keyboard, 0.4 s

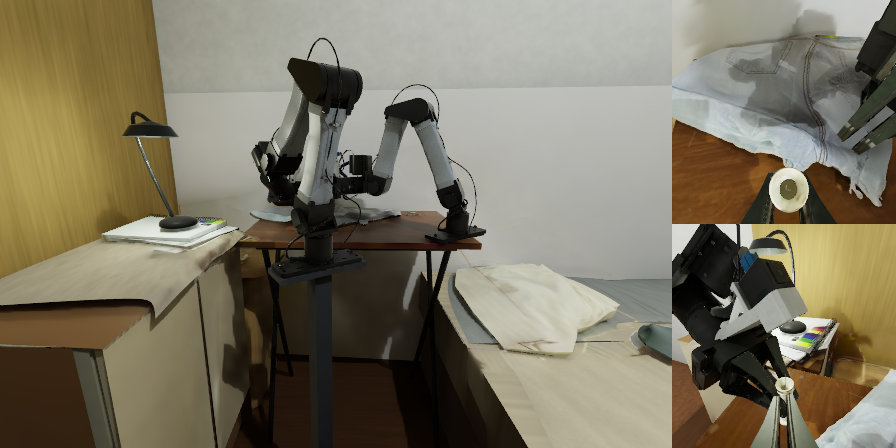R -85 129 975, -94 1 -35, -35 1 94, 7. L -128 172 958, 21 52 83, 97 -2 -24, 19. Camera 262, 0 24 97, 100 0 0

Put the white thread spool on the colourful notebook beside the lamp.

R> d36 r4 w18 e3 l2 z61 L> a3 r1 s1 q1 x7
